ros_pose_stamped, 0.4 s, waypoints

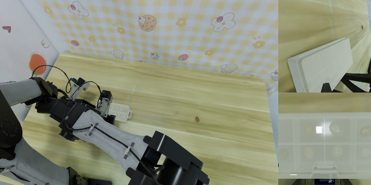R 237 187 23, 33 -5 -94, -13 -99 1, 46. L 275 236 40, 17 -82 -54, -27 -57 78, 0. Camera 101 11 615, 41 10 -91, 11 -99 -6
right_pose: {position: {x: 0.2369, y: 0.1870, z: 0.0233}, orientation: {x: 0.984, y: -0.061, z: 0.169, w: 0.016}}
right_gripper: {position: 0.0457}
left_pose: {position: {x: 0.2746, y: 0.2356, z: 0.0401}, orientation: {x: 0.874, y: -0.081, z: 0.139, w: 0.458}}
left_gripper: {position: 0.0000}

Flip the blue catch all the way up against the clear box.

right_pose: {position: {x: 0.2284, y: 0.1837, z: 0.0147}, orientation: {x: 0.964, y: -0.062, z: 0.257, w: 0.024}}
right_gripper: {position: 0.0408}
left_pose: {position: {x: 0.2644, y: 0.2364, z: 0.0210}, orientation: {x: 0.886, y: -0.083, z: 0.104, w: 0.444}}
